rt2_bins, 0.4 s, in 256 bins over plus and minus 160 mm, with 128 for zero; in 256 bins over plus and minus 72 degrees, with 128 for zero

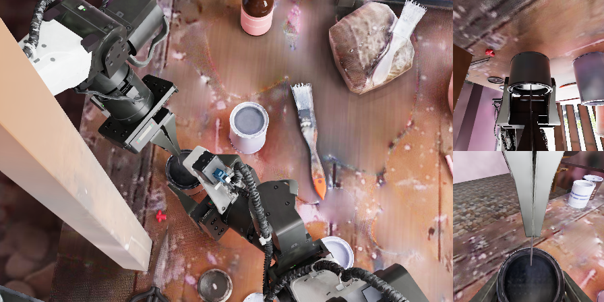R 275 97 61, 32 89 -32, 94 -34 -1, 60. L 287 124 117, -21 -58 -79, 95 -30 -2, 0. Camera 68 -33 980, 27 10 -96, 34 -94 0

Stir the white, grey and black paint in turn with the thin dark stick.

0 128 128 128 128 128 128 126 125 108 127 126 122 120 255
